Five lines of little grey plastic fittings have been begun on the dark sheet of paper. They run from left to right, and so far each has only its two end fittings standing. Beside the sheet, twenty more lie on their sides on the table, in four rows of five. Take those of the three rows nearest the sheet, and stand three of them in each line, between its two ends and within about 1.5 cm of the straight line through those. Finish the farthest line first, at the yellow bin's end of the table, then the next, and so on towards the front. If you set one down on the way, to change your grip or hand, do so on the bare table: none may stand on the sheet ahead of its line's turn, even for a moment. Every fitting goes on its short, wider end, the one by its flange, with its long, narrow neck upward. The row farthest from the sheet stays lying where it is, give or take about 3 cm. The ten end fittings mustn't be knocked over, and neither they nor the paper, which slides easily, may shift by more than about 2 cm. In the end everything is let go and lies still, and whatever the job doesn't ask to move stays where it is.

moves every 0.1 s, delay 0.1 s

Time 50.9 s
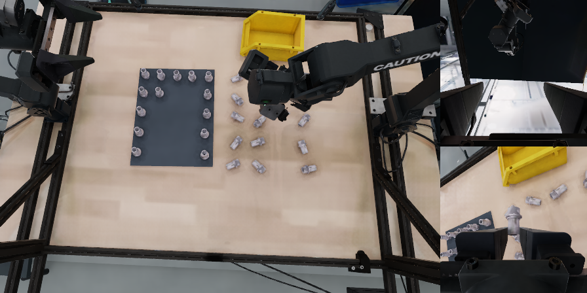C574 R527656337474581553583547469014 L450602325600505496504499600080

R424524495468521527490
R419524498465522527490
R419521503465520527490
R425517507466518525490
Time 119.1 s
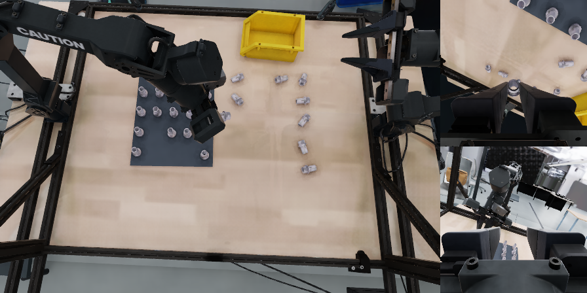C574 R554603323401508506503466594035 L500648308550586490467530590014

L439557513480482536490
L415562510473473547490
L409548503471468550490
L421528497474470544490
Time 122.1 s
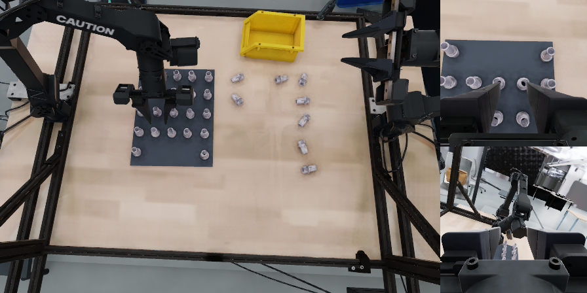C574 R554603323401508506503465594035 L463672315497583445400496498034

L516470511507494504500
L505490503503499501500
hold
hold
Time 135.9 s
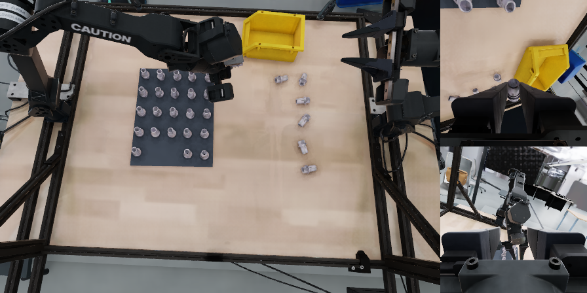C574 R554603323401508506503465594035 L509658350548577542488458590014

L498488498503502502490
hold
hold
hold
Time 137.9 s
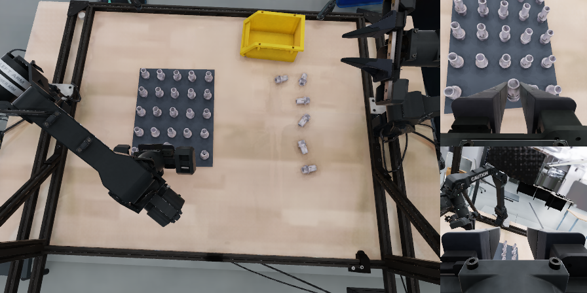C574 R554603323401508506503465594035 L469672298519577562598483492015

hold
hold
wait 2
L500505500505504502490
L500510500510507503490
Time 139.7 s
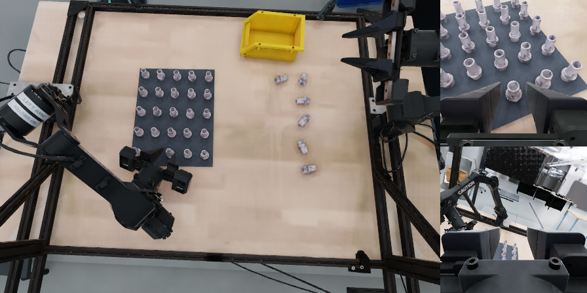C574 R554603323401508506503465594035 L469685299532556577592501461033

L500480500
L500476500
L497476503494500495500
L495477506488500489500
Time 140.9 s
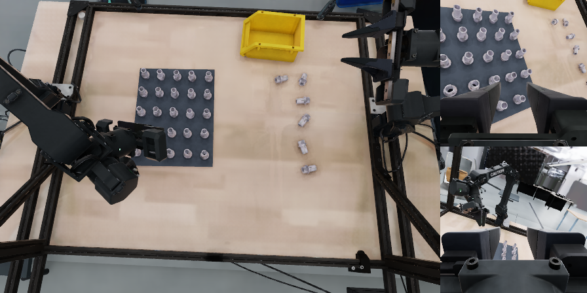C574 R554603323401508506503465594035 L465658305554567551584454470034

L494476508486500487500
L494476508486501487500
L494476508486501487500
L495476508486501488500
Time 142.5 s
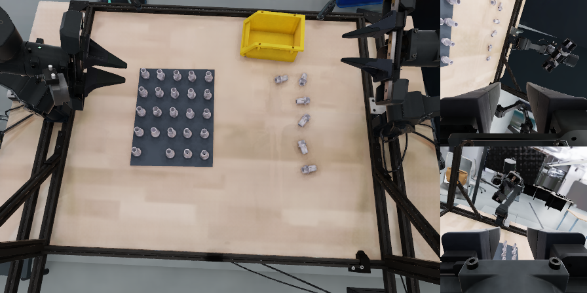C574 R554603323401508506503465594035 L457618319594534504531410530034

L493475507486501487500
L493475507486501487500
L494476508486501487500
L494475508486501487500
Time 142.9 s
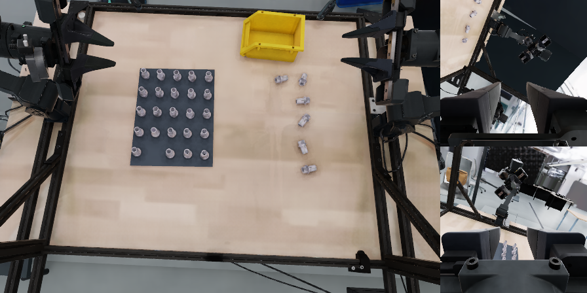C574 R554603323401508506503465594035 L455608323598517498516414548034

L496485505491501493500
L498495500497501498500
hold
hold
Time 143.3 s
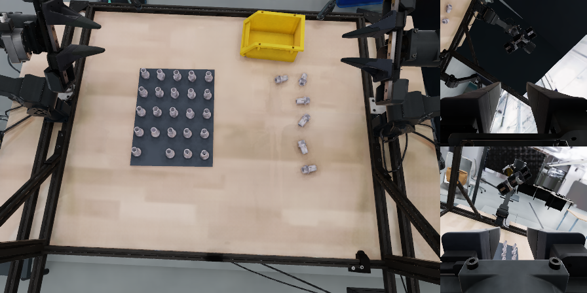C574 R554603323401508506503465594035 L453602324600506496508419558034

hold
hold
R500500500523498499500
R500500500546497499500
R500500500559496499500
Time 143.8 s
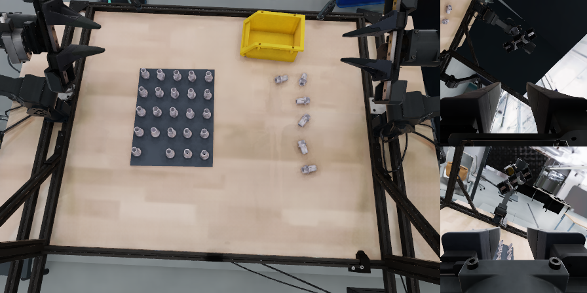C574 R554603322401508506501448586035 L453602324600506496507419558034

R500501500559496499500
R501500500558497499500
R500500500558497499500
R500499500558496499500
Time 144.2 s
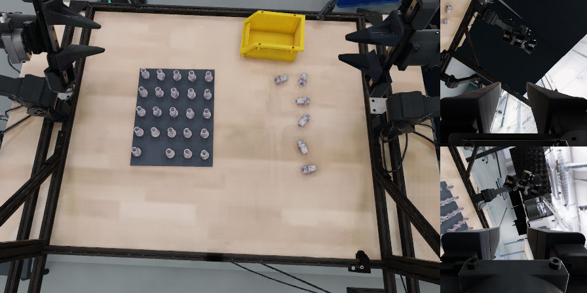C574 R554603322400508506494402520035 L453602324600506496507419558034

R500499500558496499500
R500499499558496499500
R500500500558496499500
R501500501558497499500
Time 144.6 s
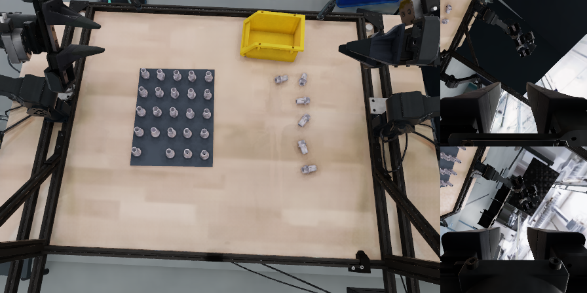C574 R554603322400507506491419443035 L452602324600506496507419558034

R500500500558497499500
R500500499535498499500
R500499501512499500500
hold
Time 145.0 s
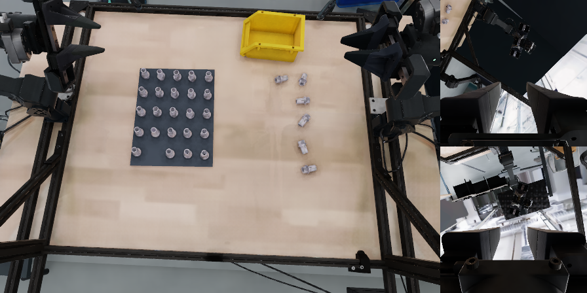C574 R554603322400507506492468405035 L452602324600506496507419558034

hold
hold
hold
R499503501501501499500
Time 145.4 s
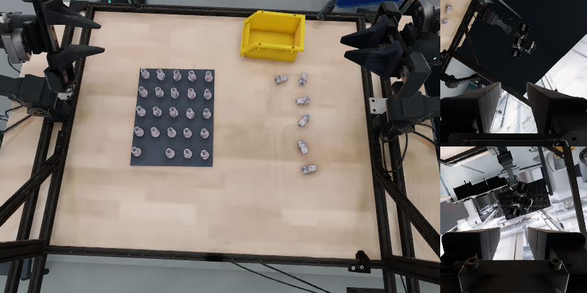C574 R554603322400507505493467406035 L452602324600506496507419558034

R493510505504502495500
R486521511509504490500
R482531517513505484500
R480540521517504479500
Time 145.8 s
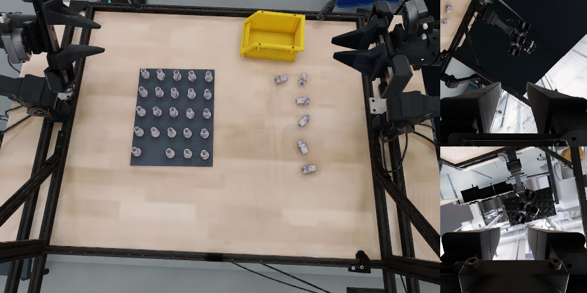C574 R550609325402516510486475404035 L452602324600506496507419558034

R480549528519504475500
R483556532519503472500
R488561535519501469500
R495564536518498466500
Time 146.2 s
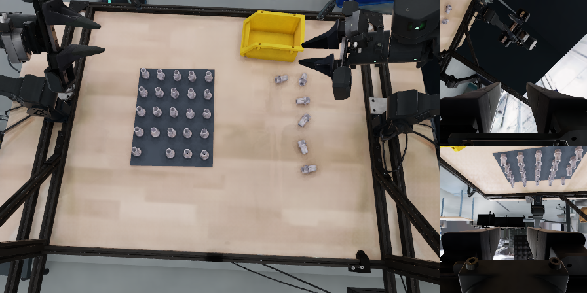C574 R543630336415548522479506402035 L452602324600506496507419558034

R503564536515496465500
R510563534512494465500
R516561531509492466500
R520557527505491468500
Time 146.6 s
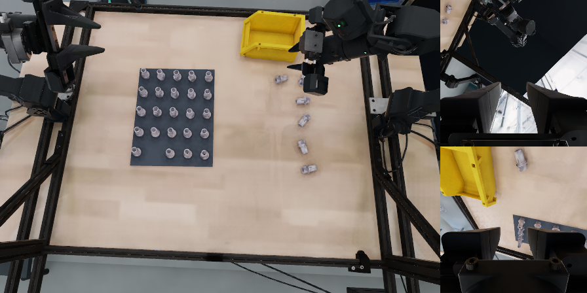C574 R546656350445579528496530405035 L452602324600506496507419558034

R522550522502490471500
R522542517500491475500
R521533513499492480500
R516524509498494486500
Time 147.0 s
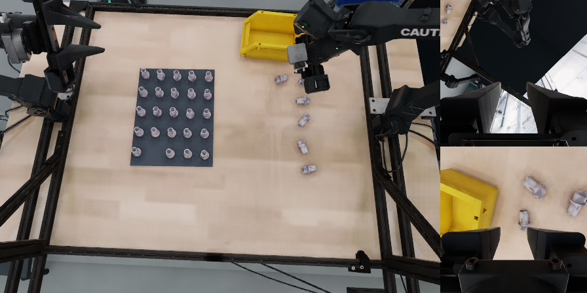C574 R555675358476594523520528406035 L452602324600506496507419558034

R510514505498496492500
R504505501499498497500
hold
hold
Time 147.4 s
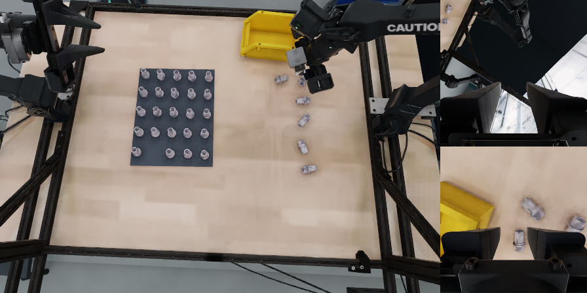C574 R559679359484597520527524407035 L452602324600506496507419558034

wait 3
R497503499
R493506498
R491507497
R491507497
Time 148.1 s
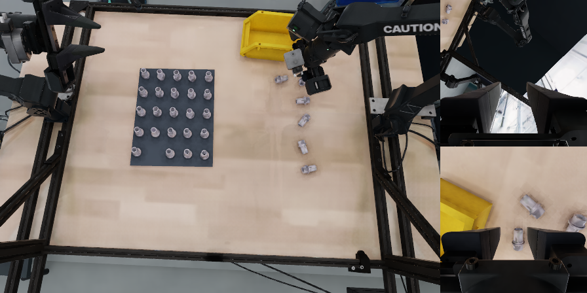C574 R558681359484597520528523407035 L452602324600506496507419558034

R491508497
R492508497
R492508497
R492508497
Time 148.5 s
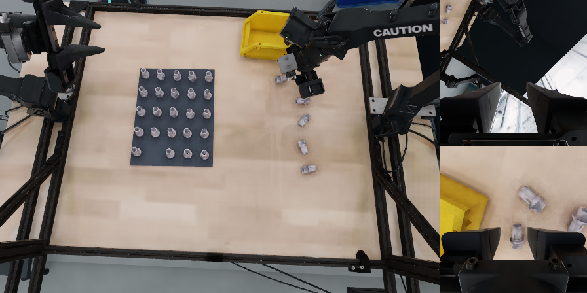C574 R554684357484597520528523407035 L452602324600506496507419558034

R493509498
R493509498
R495510499
R495510499
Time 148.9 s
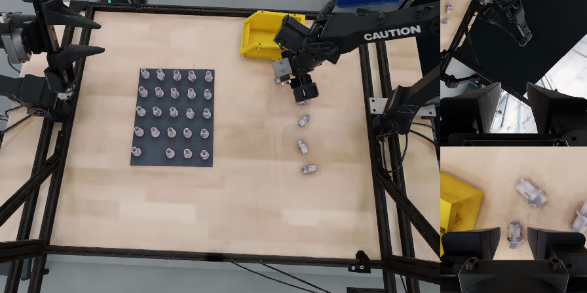C574 R552688357484597520528524407035 L452602324600506496507419558034

R498507499500501500472
R499503500500501500472
R500495500500500500483
R500488500500500500493
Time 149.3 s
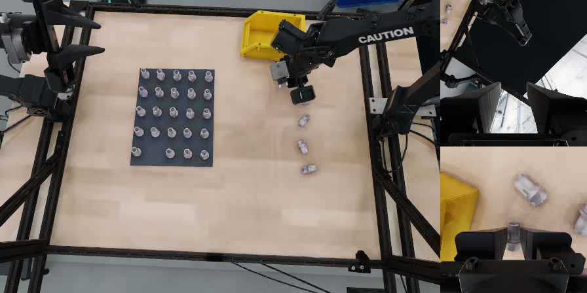C574 R551690356485597520527524407015 L452602324600506496507419558034

R490481489498501496493
R480476478495502491493
R485484483496501494490
R495495495
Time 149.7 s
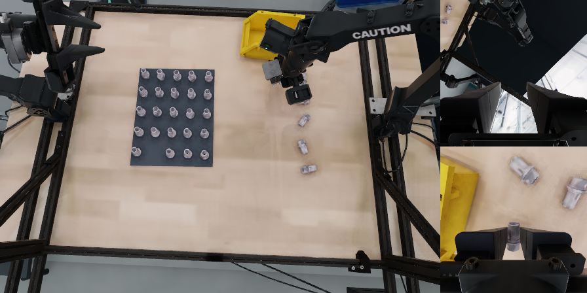C574 R546683352492598517527518405015 L452602324600506496507419558034

hold
hold
hold
hold
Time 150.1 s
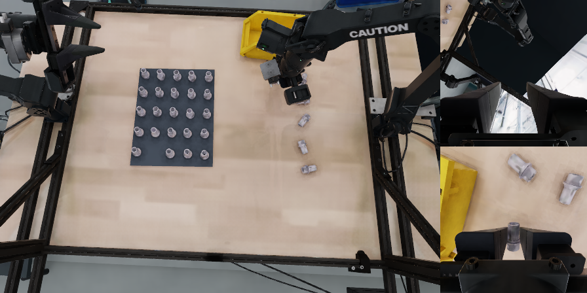C574 R546682351493598516527517405015 L452602324600506496507419558034

R483503486497494502490
R455510456489483504490
R449513445486480505490
R472507467492488503490
R494502493498497501490
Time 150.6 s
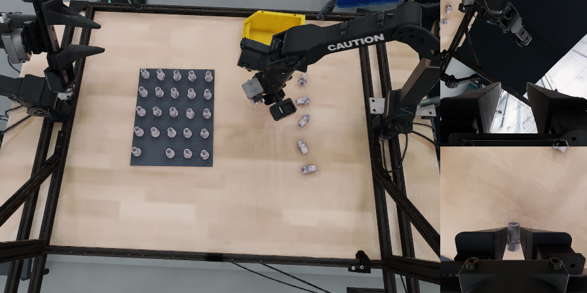C574 R532686338486599502543508410015 L452602324600506496507419558034

hold
hold
hold
hold
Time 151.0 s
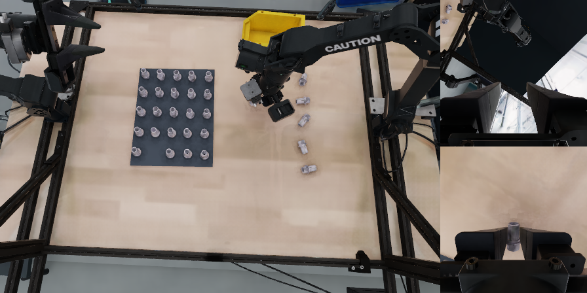C574 R531686337486599501545507411015 L452602324600506496507419558034

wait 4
R500505500497500496490
R500511499495499492490
R500512499496499494490
R500510500
R499506501500500500521
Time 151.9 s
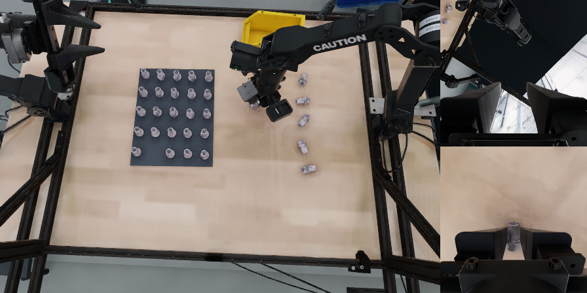C574 R531690337492600496546500411015 L452602324600506496507419558034

R500504500500500500521
R501502500500500500517
hold
R500499500496500506500
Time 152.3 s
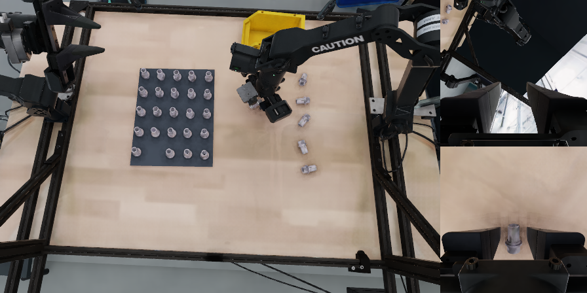C574 R531691337492600496546500411034 L452602324600506496507419558034

R500499501493500512500
R501500501491500515500
R499499500491500516500
R499499499491500516500
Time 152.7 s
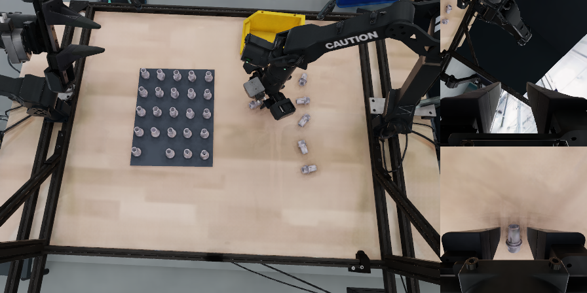C574 R531691337476596487545499411035 L452602324600506496507419558034

R500499500491499516500
R500499500491499516500
R500499500491499516500
R500500500492500516500
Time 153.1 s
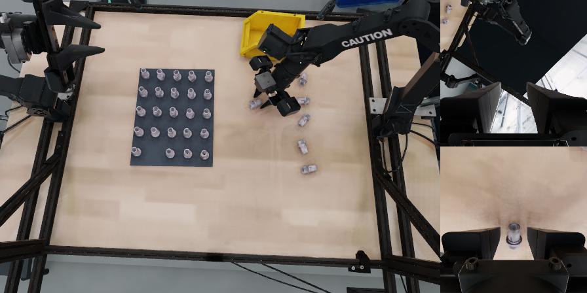C574 R531690337455586476546499411035 L452602324600506496507419558034

R500500499492500516500
R501499500491499515500
R501499500491499515500
R501500500491500516500
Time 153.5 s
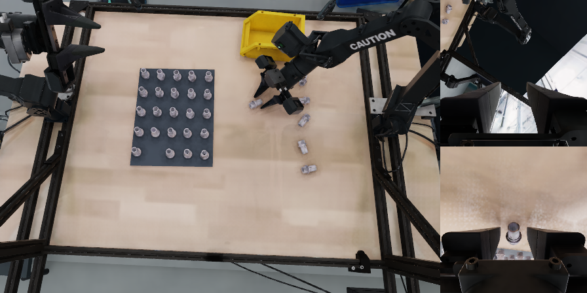C574 R531690337437571467546499411035 L452602324600506496507419558034

R500500500491500516500
R500501500495500509472
R500502500498500503472
R500495500500500500483
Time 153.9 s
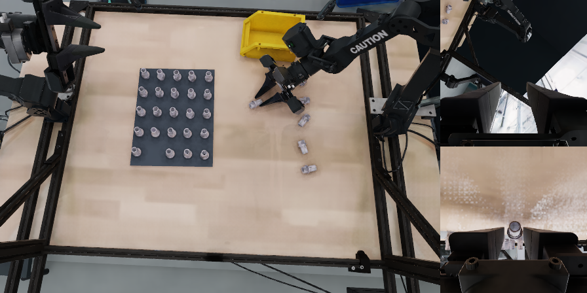C574 R530690337426555462546500411020 L452602324600506496507419558034

R501490499500500499493
R488481492501492498493
R476475484502484497493
R482483488502488498490
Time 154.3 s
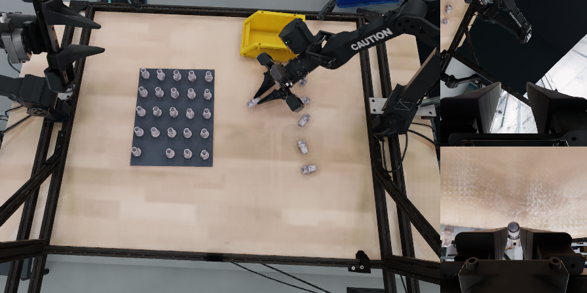C574 R527685335430557457551499414015 L452602324600506496507419558034

R495496496501496499490
hold
hold
hold
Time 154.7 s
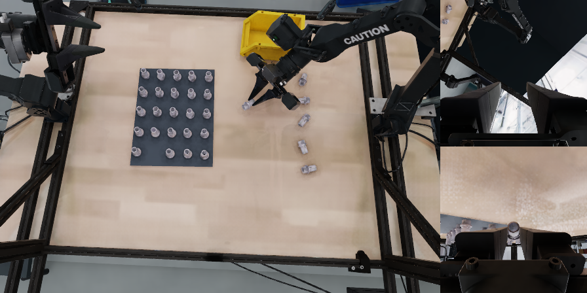C574 R524683333434559453558499418015 L452602324600506496507419558034

hold
R486488491506495502490
R471477482512490504490
R464471477515487505490
R464471478515487505490
R464472479514487505490
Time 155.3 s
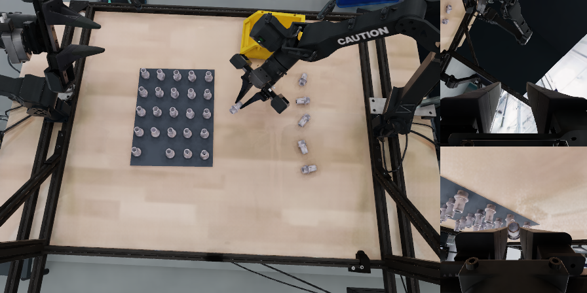C574 R513674327438563453568514428015 L452602324600506496507419558034

R464471479514487506490
R465472479515488505490
R465472479515488505490
R465472479515487505490
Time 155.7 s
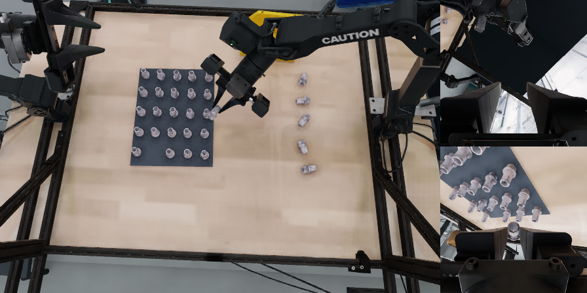C574 R498664319442569456578531446015 L452602324600506496507419558034

R465472479515487505490
R475485485515488505490
R485497491515488505490
R489504494515487505490
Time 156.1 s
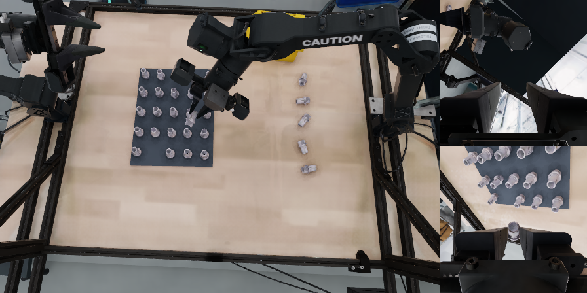C574 R486656313446574460584545469015 L452602324600506496507419558034

R489504494515487505490
R489504494515487505490
R489504494515488505490
R489504494515488505490
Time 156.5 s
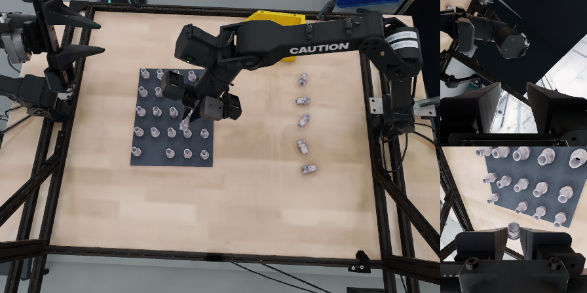C574 R482658311448578466584554495015 L452602324600506496507419558034

R489504494515487505490
R489504494515487506490
R490504494515487505490
R489504495516488505490
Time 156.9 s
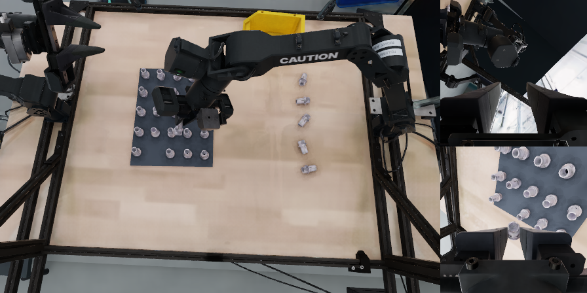C574 R477660309449581473579557522015 L452602324600506496507419558034

R489504495516488505490
R489505494515487505490
R489504494515487506490
R489504494515487506490
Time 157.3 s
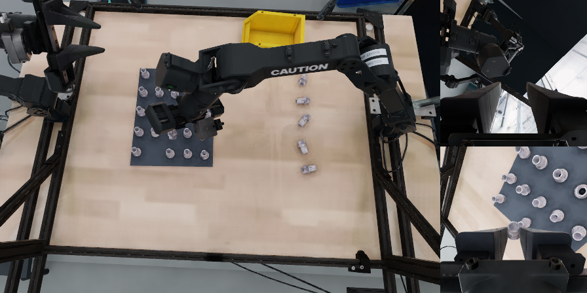C574 R473661307448583481569554548015 L452602324600506496507419558034

R489505494515488505490
R490505494515488505490
R490505494515487505490
R490507494515487505490
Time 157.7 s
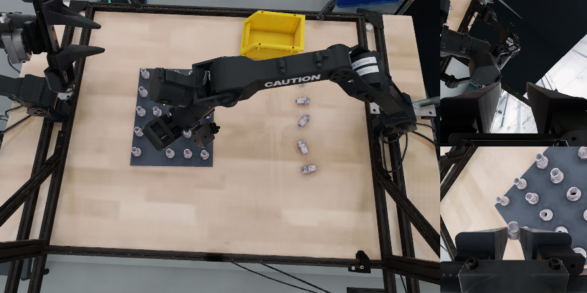C574 R469664305446583488555546570015 L452602324600506496507419558034

R489506495516488505490
R489507495516488505490
R490507495515487505490
R490507495515487505490
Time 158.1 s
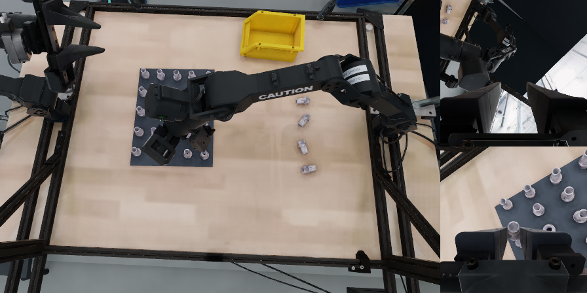C574 R465666303442582495538532587015 L452602324600506496507419558034

R490508495515488505490
R490507495515488506490
R491508495515487506490
R492509496516487505490
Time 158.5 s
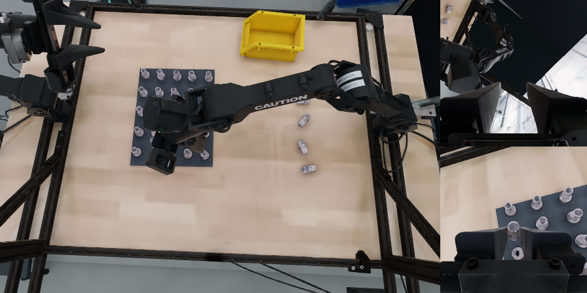C574 R461669301437578500519516597015 L452602324600506496507419558034

R492510496516488505490
R493511495509493503490
R494511496503498501490
R495511497
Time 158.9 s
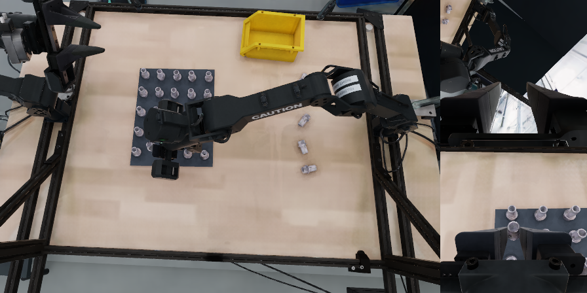C574 R458673299434575503504500600015 L452602324600506496507419558034

R495511497
R496512498
R498513499
R499513499
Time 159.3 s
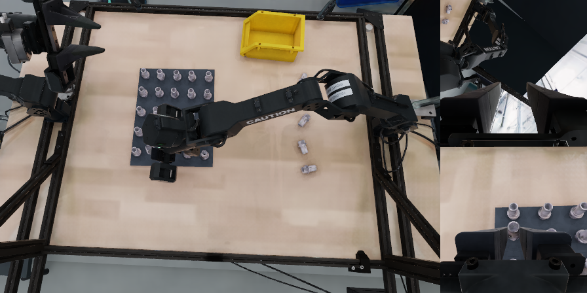C574 R456678299434575503505500600015 L452602324600506496507419558034

R499514499
R499512499
R500510499
R500506501500500500521
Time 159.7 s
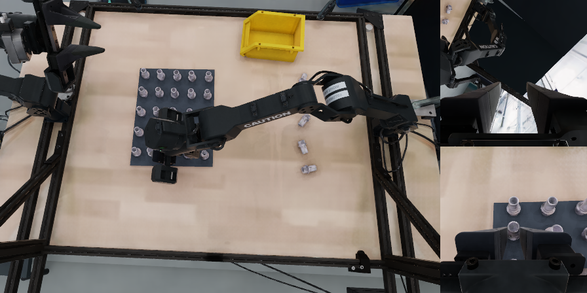C574 R456683299434575503505500600015 L452602324600506496507419558034

R500503501500500500521
R500495500500500500517
R501489500
R515472503497499504500
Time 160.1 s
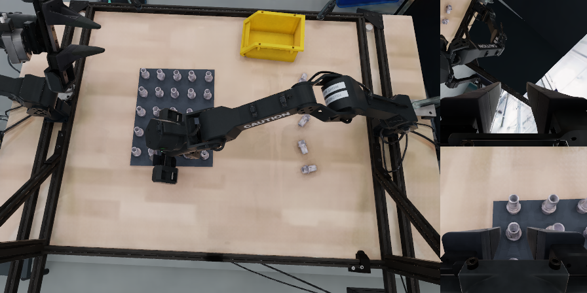C574 R456683299434575503505500600034 L452602324600506496507419558034

R528458507495498507500
R535451509494498510500
R535452510495499510500
R536453510495499509500
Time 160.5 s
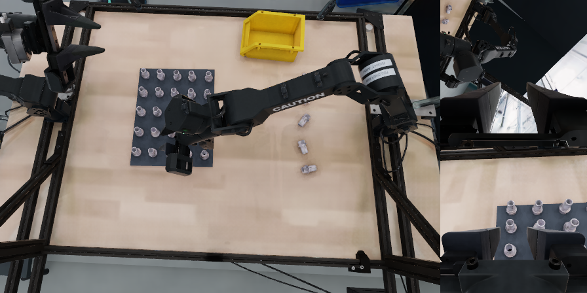C574 R466667301427568498503506600035 L452602324600506496507419558034

R536453509495498509500
R522472505496499505500
R507491502
hold
